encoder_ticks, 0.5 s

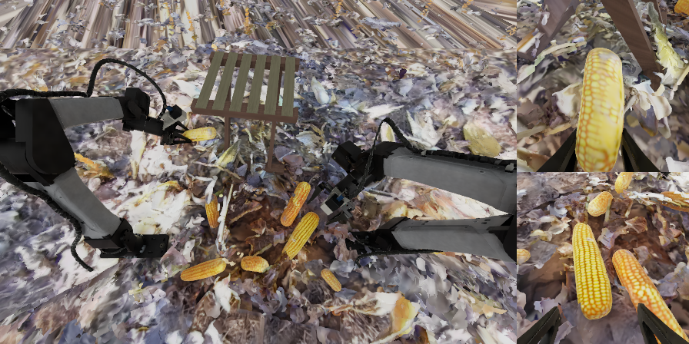R joints 28 81 39 -58 -49 -104, 89 -197 80, -45 61 -65, 79 61 2, 78. L joints 0 113 75 -41 50 74, 387 262 76, 12 -77 -63, -98 -18 4, 43. Camera -34 -1 621, 44 -1 -90, -1 -100 1
2369,2967,2491,1391,1488,860,78,2052,3339,2898,1582,2621,2889,43

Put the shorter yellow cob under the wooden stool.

2385,2993,2482,1377,1449,833,78,2040,3363,2937,1586,2668,2899,0
